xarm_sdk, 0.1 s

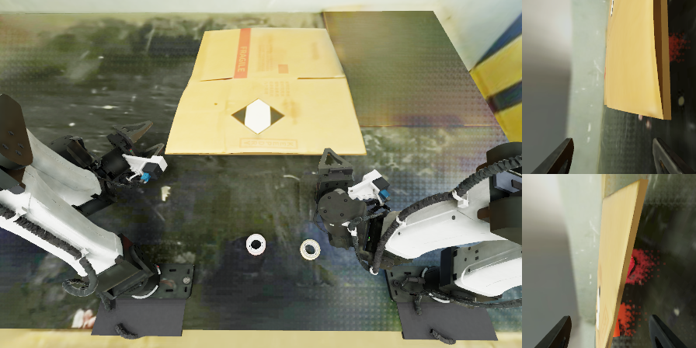R 250 -91 85, 99 2 -16, -16 -9 -98, 71. L 334 341 78, 79 -60 -12, -19 -7 -98, 72. Camera -41 54 567, 48 2 -88, 1 -100 -1
right.set_servo_cartesian([250.4, -90.8, 85.1, -99.2, -5.0, -87.7])
right.set_gripper_position(644)
left.set_servo_cartesian([333.8, 340.6, 78.2, -96.9, -9.7, -126.0])
left.set_gripper_position(647)

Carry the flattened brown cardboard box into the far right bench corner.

right.set_servo_cartesian([250.1, -84.6, 85.7, -96.6, -1.1, -91.2])
right.set_gripper_position(639)
left.set_servo_cartesian([335.6, 340.2, 77.8, -95.0, -5.6, -130.3])
left.set_gripper_position(644)
